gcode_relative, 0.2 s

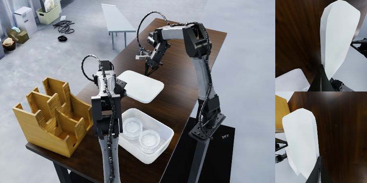R 392 -338 107, 14 56 -82, 5 -83 -55, 2. L 374 -144 109, 1 -64 -77, 4 -77 64, 0. Camera -280 537 939, 49 -58 -65, -77 -64 0

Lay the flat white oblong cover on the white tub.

T1 G91 G1 X-9.4 Y9.8 Z6.0 A0.0 B-0.7 C-0.1 S2.8
T2 G91 G1 X-9.3 Y10.5 Z7.9 A-0.4 B-0.5 C0.1 S0.0
